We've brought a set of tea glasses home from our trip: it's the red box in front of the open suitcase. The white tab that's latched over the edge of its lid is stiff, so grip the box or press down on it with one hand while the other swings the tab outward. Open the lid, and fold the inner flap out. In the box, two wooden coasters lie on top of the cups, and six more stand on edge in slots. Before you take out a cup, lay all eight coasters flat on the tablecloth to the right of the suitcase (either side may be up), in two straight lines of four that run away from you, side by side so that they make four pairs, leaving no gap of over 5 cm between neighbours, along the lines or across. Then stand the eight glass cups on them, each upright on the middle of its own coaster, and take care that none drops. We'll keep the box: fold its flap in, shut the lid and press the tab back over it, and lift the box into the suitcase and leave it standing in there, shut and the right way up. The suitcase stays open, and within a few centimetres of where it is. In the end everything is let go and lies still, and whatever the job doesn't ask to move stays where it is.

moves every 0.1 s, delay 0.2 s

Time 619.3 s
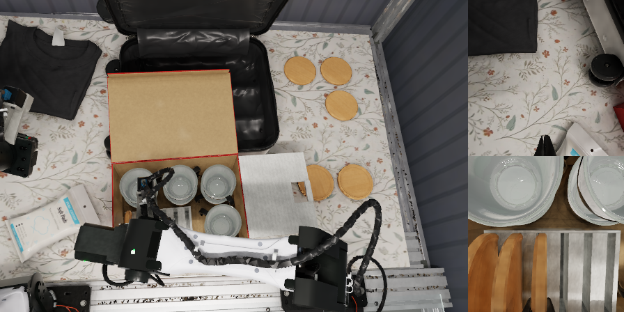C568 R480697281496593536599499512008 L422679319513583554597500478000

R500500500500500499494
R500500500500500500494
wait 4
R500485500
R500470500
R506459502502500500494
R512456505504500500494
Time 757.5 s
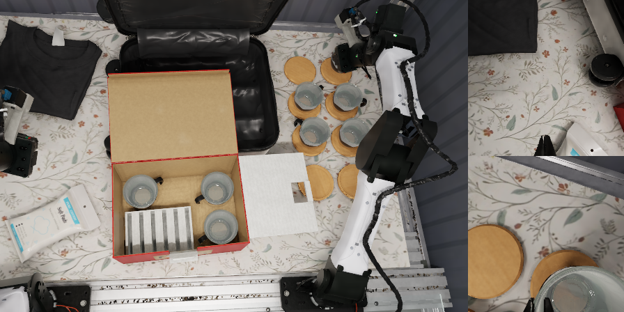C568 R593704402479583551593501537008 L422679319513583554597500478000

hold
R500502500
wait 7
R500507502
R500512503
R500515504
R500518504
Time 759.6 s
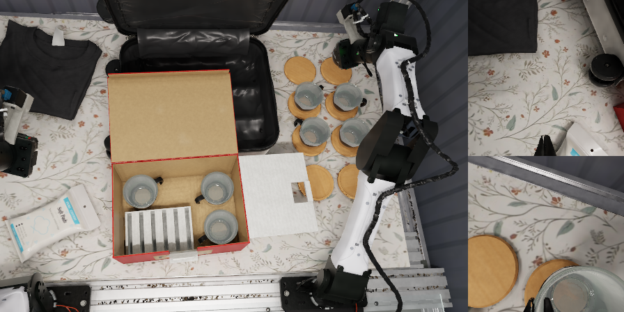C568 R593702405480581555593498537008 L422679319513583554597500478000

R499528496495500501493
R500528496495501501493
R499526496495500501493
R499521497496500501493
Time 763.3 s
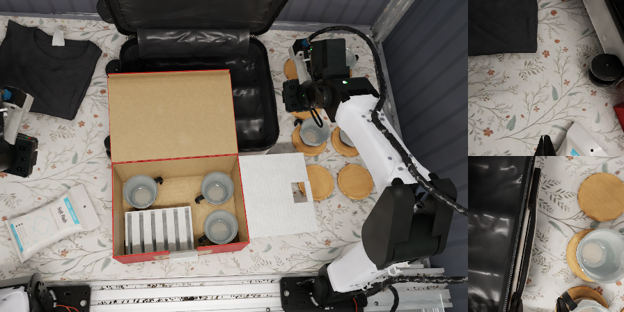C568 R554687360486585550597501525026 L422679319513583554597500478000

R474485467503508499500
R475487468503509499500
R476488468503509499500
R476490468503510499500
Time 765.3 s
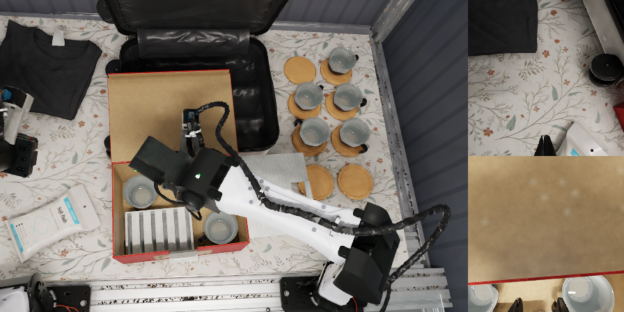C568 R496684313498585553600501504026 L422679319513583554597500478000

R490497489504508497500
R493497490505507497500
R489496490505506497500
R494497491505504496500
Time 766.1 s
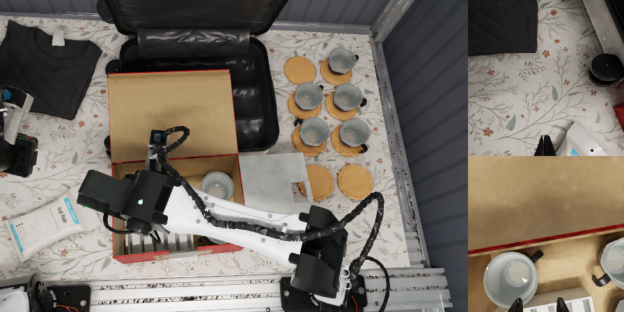C568 R482685304502585553600502494026 L422679319513583554597500478000

R499497496505503496500
R501497497505502496500
R501496498505502496500
R500496498505502496500
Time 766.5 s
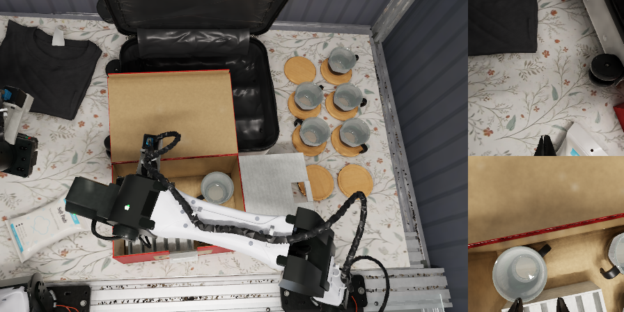C568 R479686302503585553600502492026 L422679319513583554597500478000

R502496499505501496500
R504496500505501496500
R507495502505501496500
R506495502505501496500
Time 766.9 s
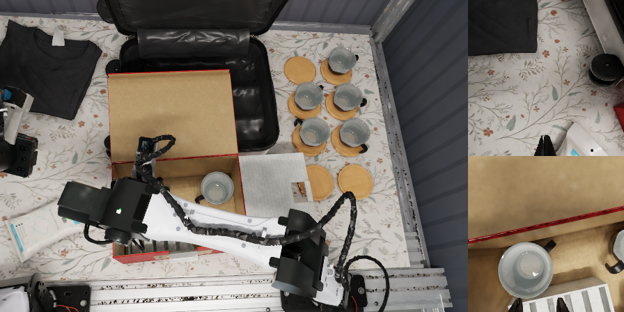C568 R477686300503585553600502490026 L422679319513583554597500478000

R506495503505500496500
R505495503505500496500
R505496502505500496500
R504497501503500497500
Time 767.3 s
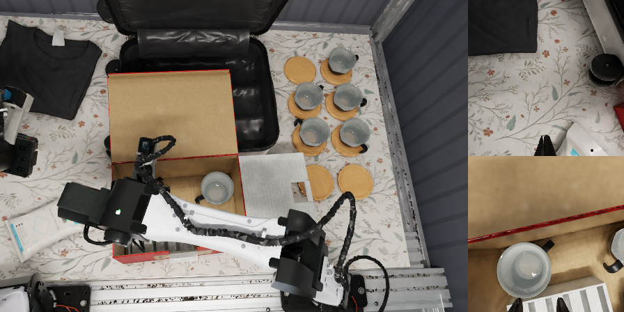C568 R478686301505584554599501490026 L422679319513583554597500478000

R502499501
hold
hold
hold
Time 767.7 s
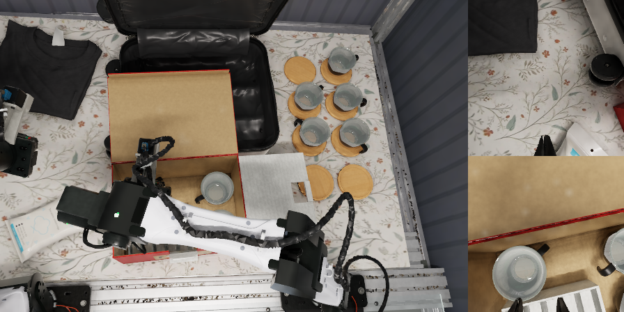C568 R479685301507582556599499490026 L422679319513583554597500478000

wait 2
R502510509
R505520518
R505533518
R504537516
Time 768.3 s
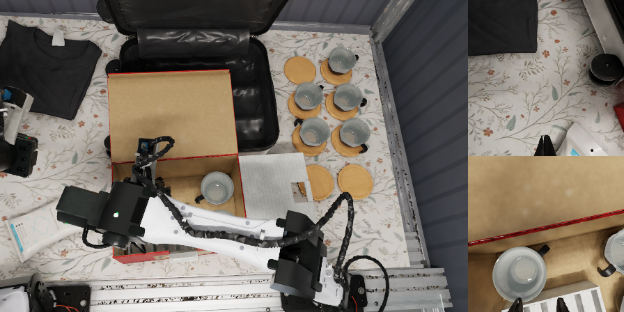C568 R479686301507582557599498490026 L422679319513583554597500478000

R498524510500499503500
R493521505501498505500
R493521503501498504500
R496524501500498503500
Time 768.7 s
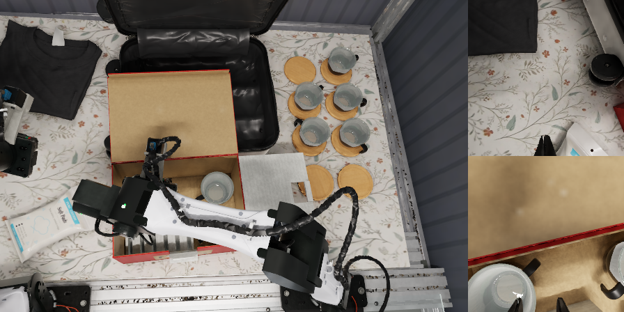C568 R481696306510582556599496488026 L422679319513583554597500478000

R497518501
R496516501
R497515501
R498515501
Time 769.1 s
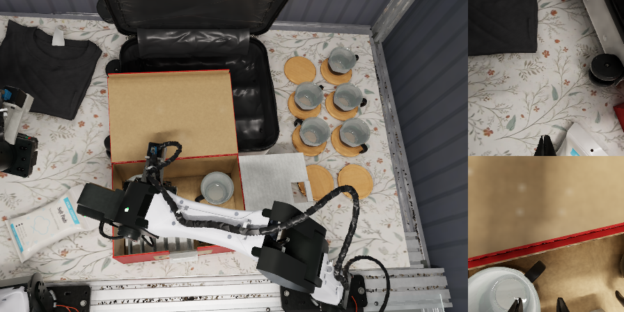C568 R481702306508582557599498489026 L422679319513583554597500478000

R500517500
R500517500
R500516500
R500515500
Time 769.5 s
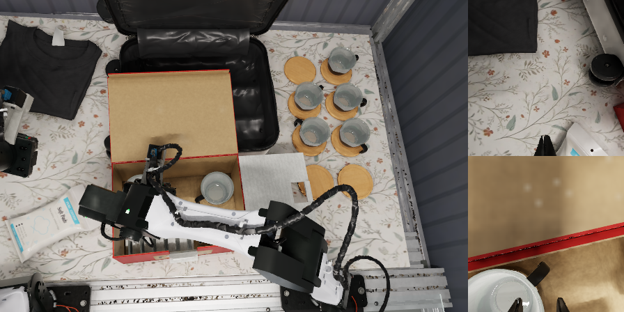C568 R480705306507582557599499489026 L422679319513583554597500478000

R501512500
R501509500
R501507500
R502507500
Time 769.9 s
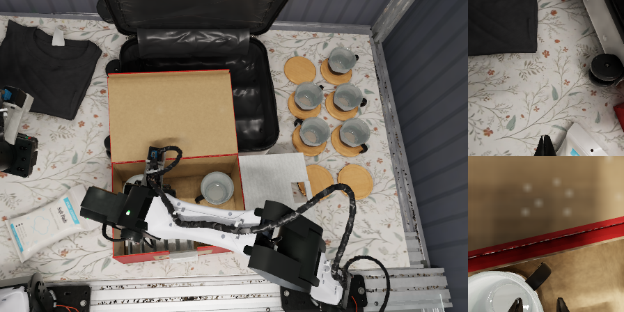C568 R480707306506582557599500489026 L422679319513583554597500478000

R502507500
R502507499
R502505499
R500504499
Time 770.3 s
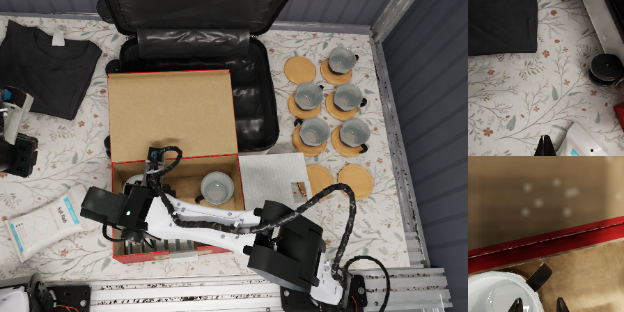C568 R480708306506582557599500490026 L422679319513583554597500478000

R500502499
hold
hold
hold
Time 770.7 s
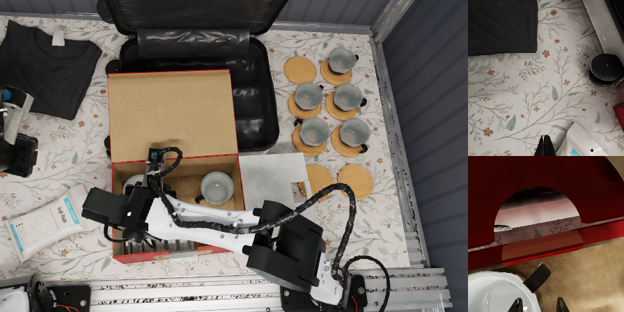C568 R480708306506582557600499491026 L422679319513583554597500478000

R500501499499501500474
R500500499499501500474
R500500500500501500489
R500500499500500500493
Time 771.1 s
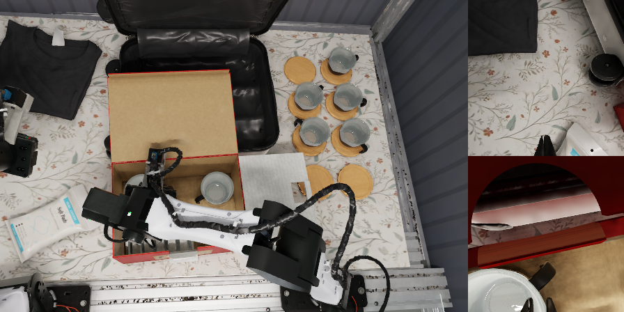C568 R480709306506582557600499491009 L422679319513583554597500478000

R500500500500500500493
R500501500500500500493
R501500500
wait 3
R501486498
R502471497
R502457496
R500444497
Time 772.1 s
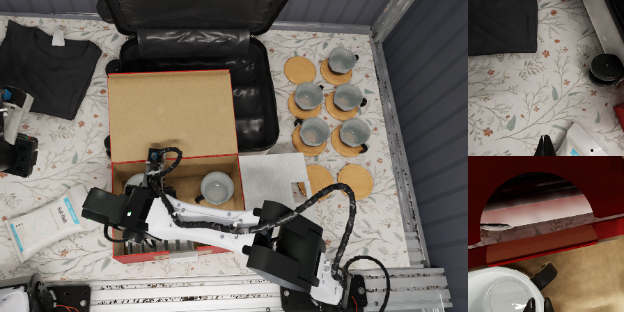C568 R480708306507582557600498491008 L422679319513583554597500478000

R507440497501499503493
R518441497501496503493
R531446497501493503493
R537451499502491503493
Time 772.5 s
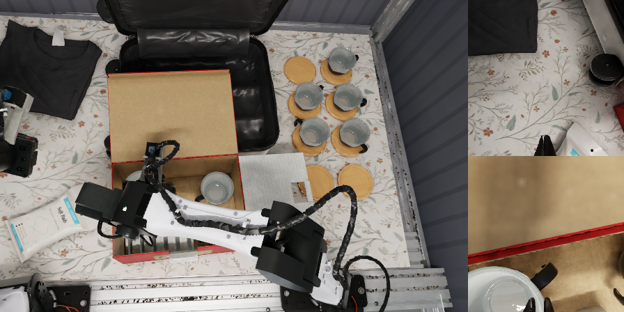C568 R481699305508583555600496491008 L422679319513583554597500478000

R540459501502489502493
R537463505502489503493
R534465509502488504493
R532466512502488505493
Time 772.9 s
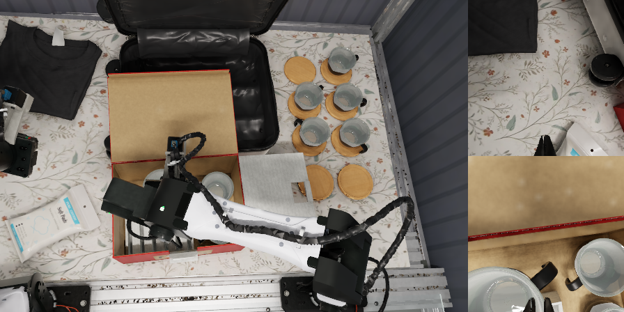C568 R494688303505584554600495499008 L422679319513583554597500478000

R531467516502488505493
R530470518503489504493
R529472521503493504493
R528474523504498504493
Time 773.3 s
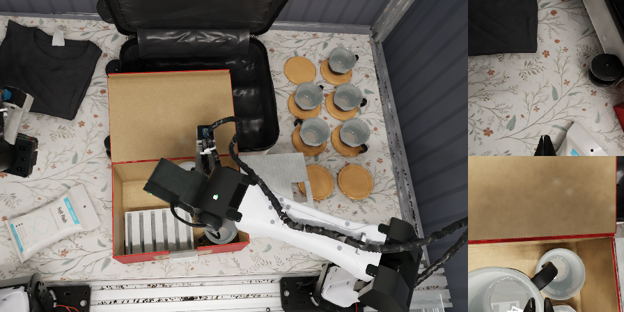C568 R508681307501585553600495507008 L422679319513583554597500478000

R527476526504502504493
R528477526504503503493
R529478527504504503493
R529477528505504503493
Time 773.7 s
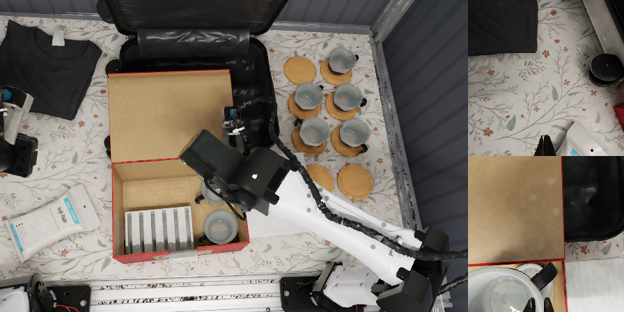C568 R519677315502585553600495505008 L422679319513583554597500478000

R529476529505503504493
R527474531506503504493
R526475533507503504493
R524474536508503504493
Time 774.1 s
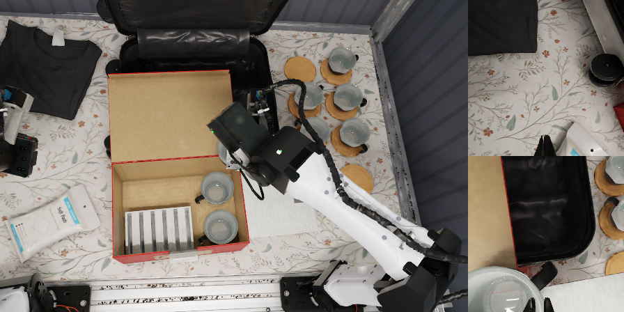C568 R530676323507586551600493497008 L422679319513583554597500478000

R522476538508502505493
R520477541508502505493
R519481544508502504493
R517484545508502503493
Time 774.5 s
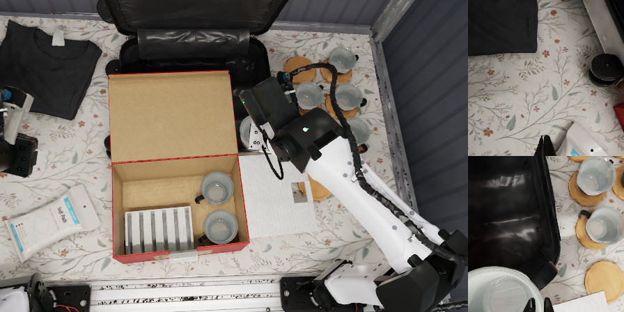C568 R542674332512586551599492490008 L422679319513583554597500478000

R517485546508500504493
R516485547509498504493
R516486548509495505493
R515487549510493505493
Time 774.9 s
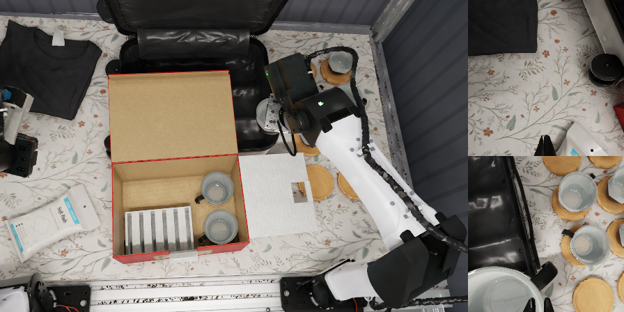C568 R551676343515586549598492485008 L422679319513583554597500478000

R513488551510492504493
R512488552510492504493
R511489553511492504493
R511490553511492504493
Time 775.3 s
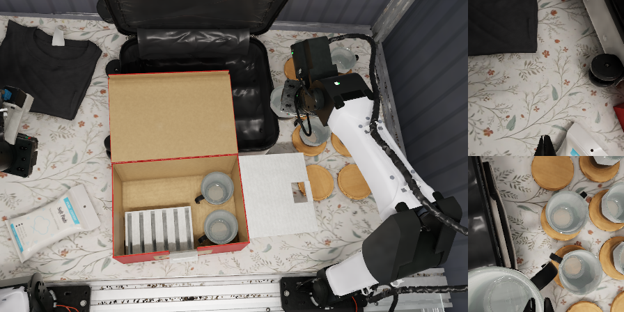C568 R559679354513587547599493486008 L422679319513583554597500478000

R512490553511492504493
R511490554511492503493
R512490555511492503493
R512490554511492503493
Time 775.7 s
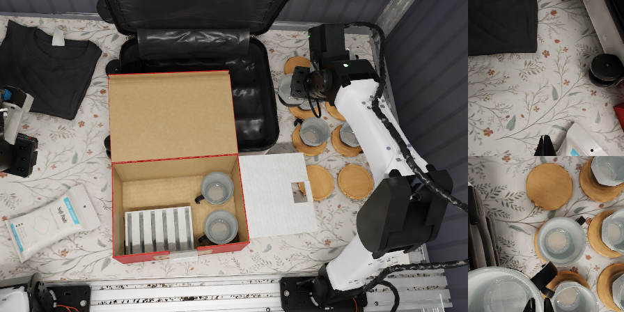C568 R565685365509588547599495490008 L422679319513583554597500478000

R513491554511493503493
R514491553511493502493
R514491553511493502493
R514491552511493502493
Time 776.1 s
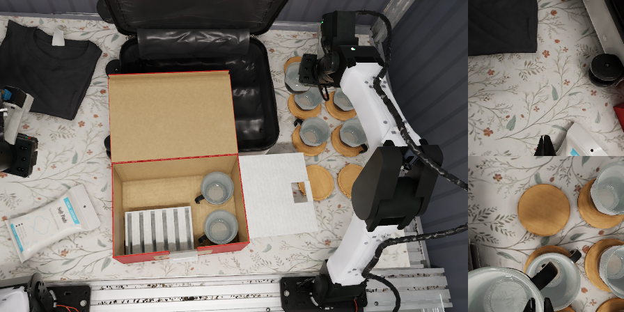C568 R571690378506588547600497494008 L422679319513583554597500478000

R514491552511493502493
R515491550510493502493
R509487537509494501493
R507490531508494501493
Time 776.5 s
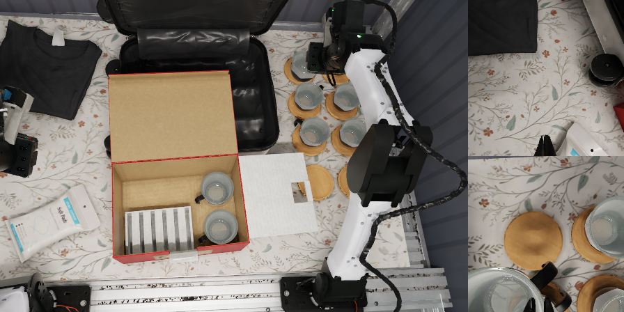C568 R577695391503587549600498497008 L422679319513583554597500478000

R505492526507495501493
R506493529508495501493
R503491523507496501493
R500492517507496501493
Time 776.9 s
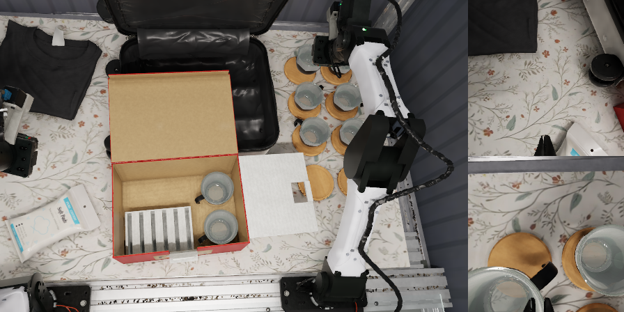C568 R581698399502586550600498500008 L422679319513583554597500478000

R500490514508497501493
R500490514508498501493
R500492514508498501493
R500493514508498501493
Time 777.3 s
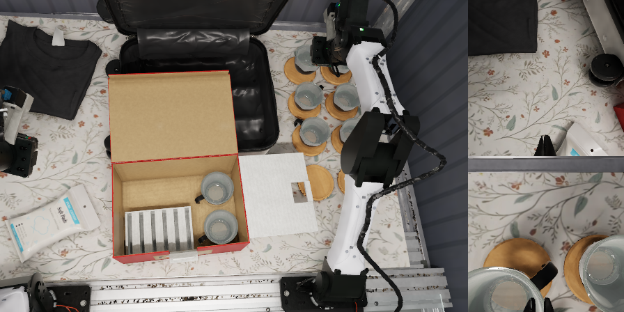C568 R581702401500587549600499502008 L422679319513583554597500478000

R500495514508498501493
R500496514508499501493
R500496514508499501493
R500493515509499501493
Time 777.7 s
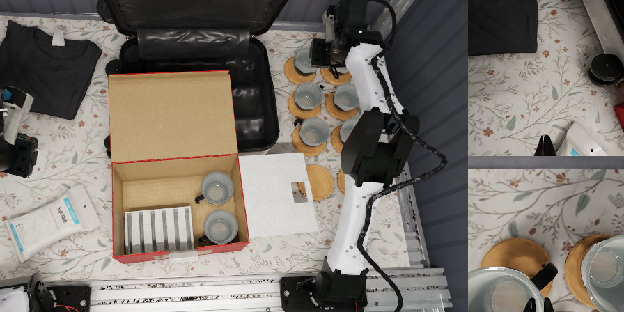C568 R581704401500587549600499502008 L422679319513583554597500478000

R500490515509499501493
R500487515509499501493
R500484515509499501493
R500484514508499501493
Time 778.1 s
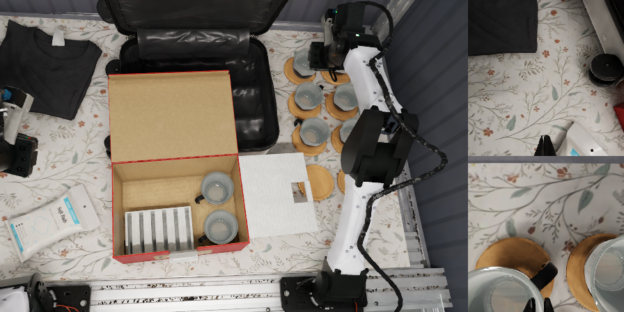C568 R581707401500587549600499502008 L422679319513583554597500478000

R500486512507499501493
R500488509505499500493
R500489507504499500493
R499491504503499500493
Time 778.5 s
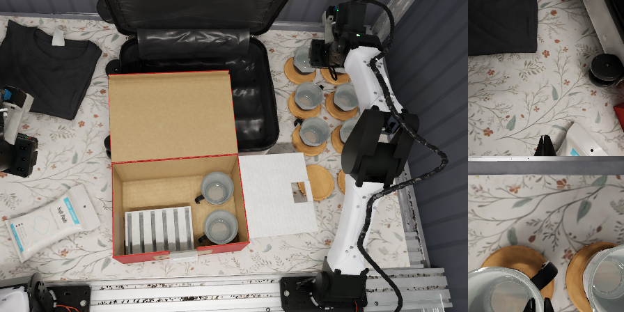C568 R582706403499585553600500502008 L422679319513583554597500478000

R500492503
R500493502
R500494501
R500494501
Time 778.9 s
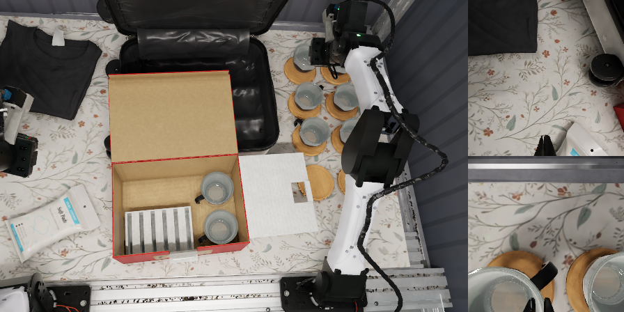C568 R581705404498584555600500503008 L422679319513583554597500478000

R500496500
R500497499
hold
hold
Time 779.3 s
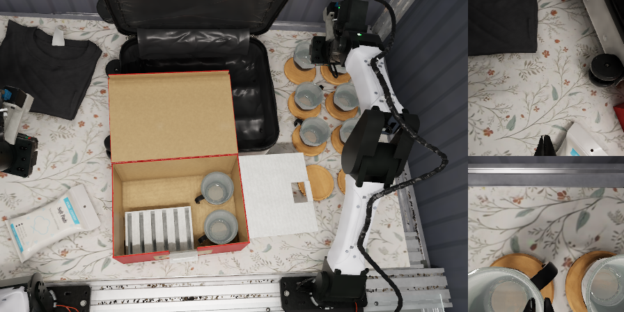C568 R581704405498583555600500503008 L422679319513583554597500478000

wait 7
R500504500
R500508500
R500511500
R501513501
R500511502
R501511503
R501513503
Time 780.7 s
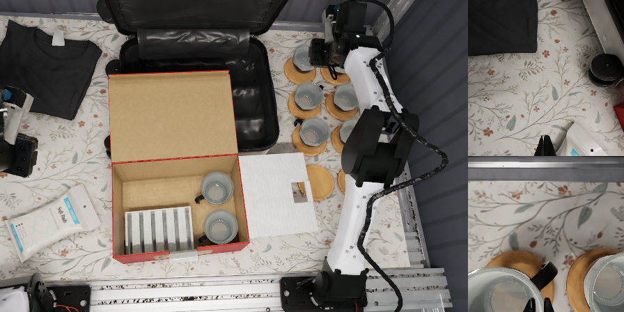C568 R581706404498584555600500503008 L422679319513583554597500478000

R500514502
R501512503
R501510502
R500509502
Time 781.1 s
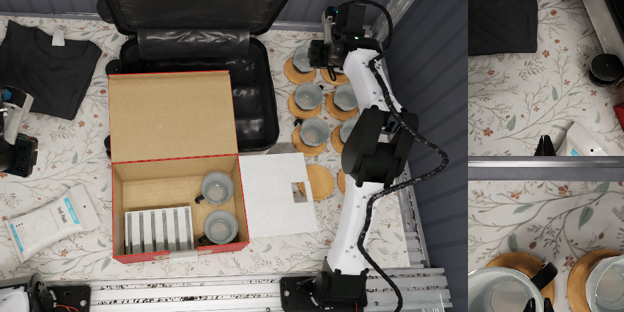C568 R581707404498583555600500503008 L422679319513583554597500478000

R500510501
R500510501
R500510501
R500509501
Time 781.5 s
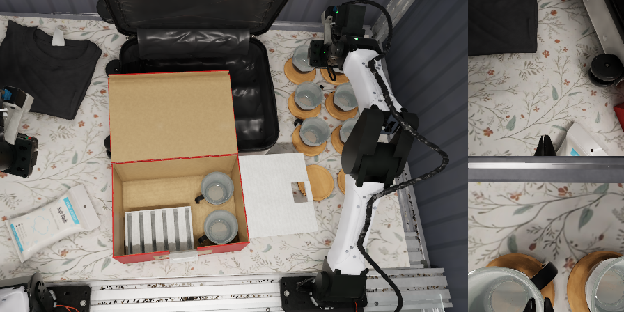C568 R581707404498583556600500503008 L422679319513583554597500478000

R500508501
R500508500
R500508499
R500508499
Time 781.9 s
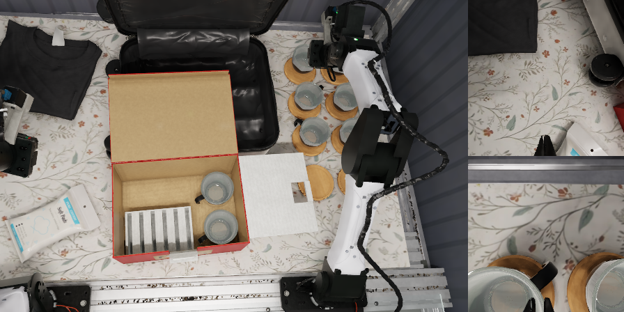C568 R581707405498583556600500503008 L422679319513583554597500478000

R500508499
R500507499
R500506499
R500503500
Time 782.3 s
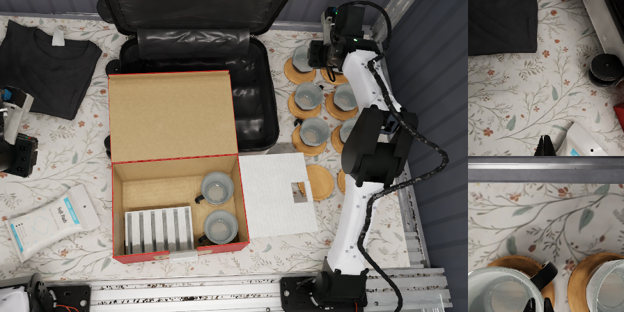C568 R581708405498583556600500503008 L422679319513583554597500478000

hold
hold
hold
hold
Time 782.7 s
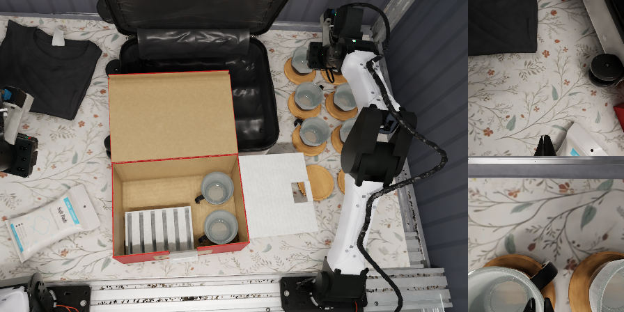C568 R581709405498583555600500503008 L422679319513583554597500478000

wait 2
R500499500500500500520
R500499500500500500520
R500498500500500500516
hold
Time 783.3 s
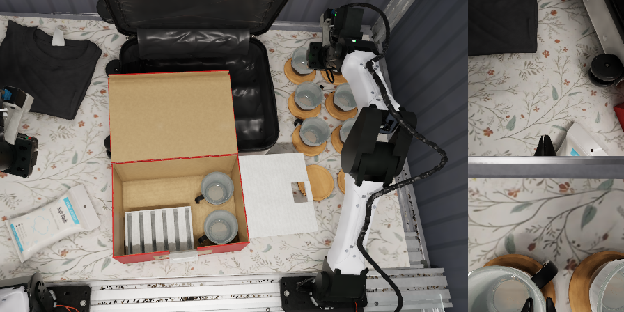C568 R581710405498583555600500503018 L422679319513583554597500478000

hold
hold
R500489499
R500479499
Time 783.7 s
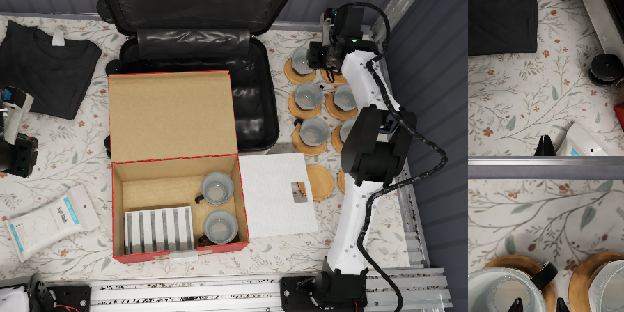C568 R581709405498583556600500503026 L422679319513583554597500478000

R498467496
R496462492
R487469478
R480473467
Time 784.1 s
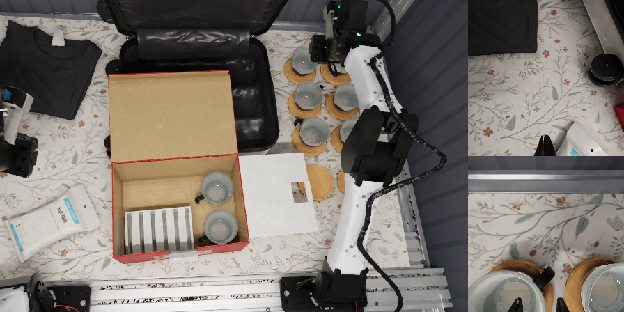C568 R581703406498582557600500503026 L422679319513583554597500478000

R474474459499502500500
R468471460
R467469465504502499500
R471472468505503499500
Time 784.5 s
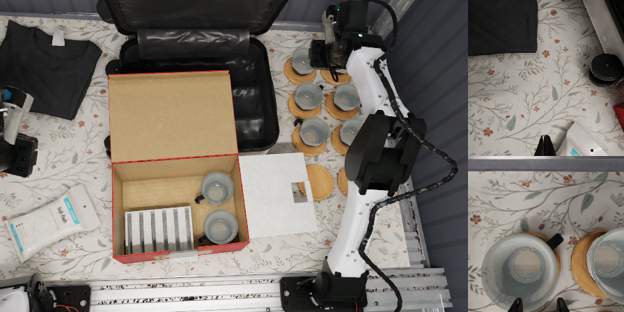C568 R577699396498585552600500503026 L422679319513583554597500478000

R474475468505504499500
R476478466504504500500
R475478466504504500500
R474478466504504500500
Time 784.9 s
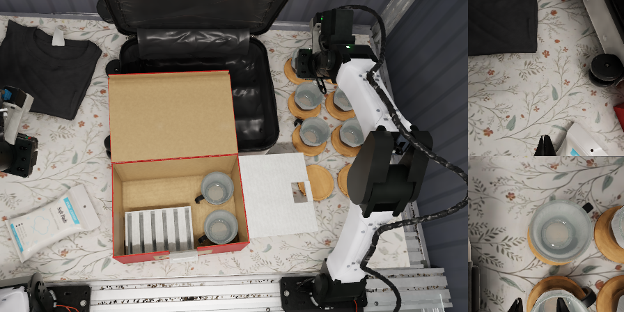C568 R567694385498585552600500504026 L422679319513583554597500478000

R474478465504504499500
R475480464503505499500
R476481463503505499500
R478483462503505499500
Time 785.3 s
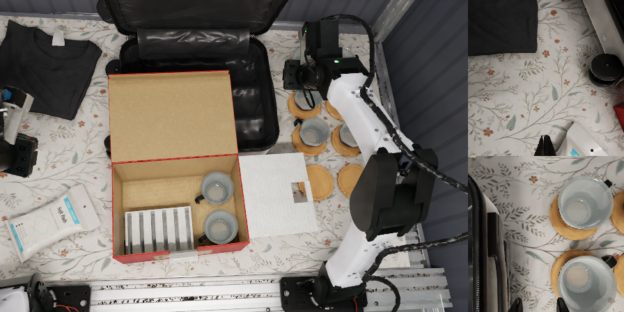C568 R558690374498585553600500503026 L422679319513583554597500478000

R479485460502505499500
R479486459501505499500
R479488459500506499500
R480490458500506499500
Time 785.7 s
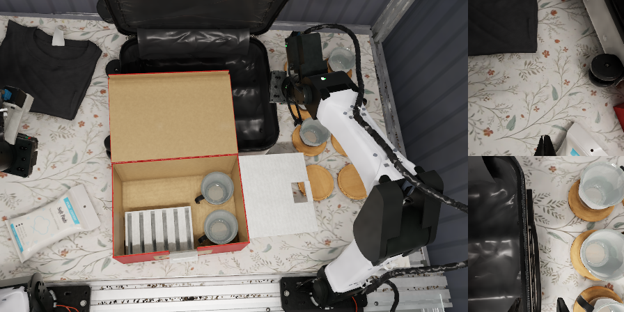C568 R549685364498583556600500503026 L422679319513583554597500478000

R481493457499506498500
R482494456499506498500
R483495456500507498500
R484497456500507498500
